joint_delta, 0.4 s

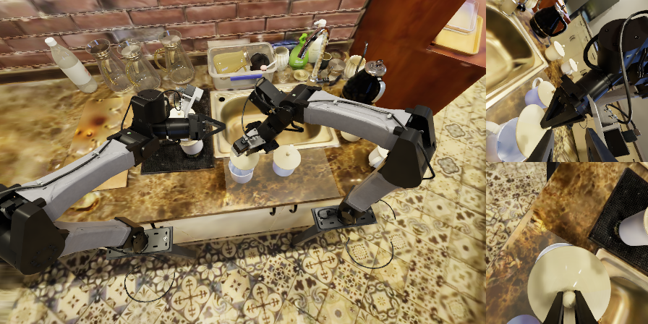R joints 44 93 78 -53 -27 -74, 211 -37 173, -9 55 -83, 85 48 22, 12. L joints -34 76 51 5 49 -42, 247 39 270, 10 -97 -24, -51 -26 82, 33. Camera -119 16 761, 45 -5 -89, -13 -99 -1

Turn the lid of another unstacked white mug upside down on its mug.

R407303403572442349488 L464546477595522449499
